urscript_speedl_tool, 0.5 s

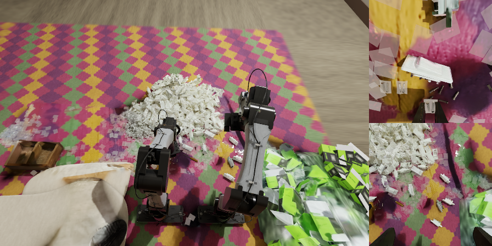R 231 680 461, 0 89 46, 100 1 -3, 92. L -56 944 444, 0 100 2, 94 -1 34, 13. Camera 986, 2 82 57, 100 -2 0

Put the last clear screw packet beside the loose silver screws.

speedl(in_tool([0.000, 0.000, 0.000, 0.00, 0.00, 0.00]), a=5) # right
rq_move(0) # right
speedl(in_tool([-0.004, -0.024, 0.024, 0.01, -0.02, 0.21]), a=5) # left
rq_move(232) # left
